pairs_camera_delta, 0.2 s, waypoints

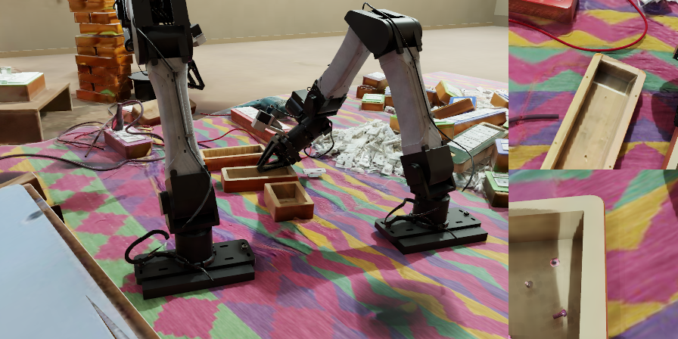R 18 -7 1144, -79 61 3, -18 -27 95, 17. L -144 -208 1121, 63 45 63, 60 23 -76, 39. Camera 462, 0 -92 -38

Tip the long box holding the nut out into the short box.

R: position x=+0 y=+0 z=+0 rotation rx=+0.2 ry=-0.1 rz=-0.4 grip=-17 | L: position x=+1 y=-3 z=-5 rotation rx=-0.9 ry=+0.0 rz=-0.2 grip=+2
